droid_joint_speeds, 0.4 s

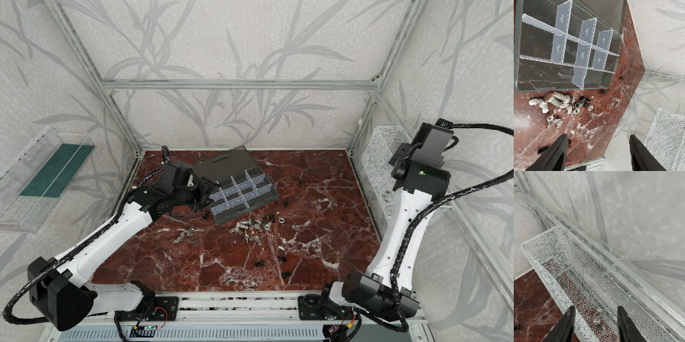R joints -29 80 106 -56 13 7, 310 -517 414, 64 -60 -49, -68 -73 1, 37. L joints -30 76 68 -35 12 -81, 315 82 230, 52 -54 -67, 49 -45 74, 56. Camera -118 -66 885, 63 0 -78, 0 -100 0

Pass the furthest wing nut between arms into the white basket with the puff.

[0.05, 0.19, 0.69, -0.51, 0.03, 0.03, 0.35, 0.00, 0.00, 0.00, 0.00, 0.00, 0.00, 0.39]
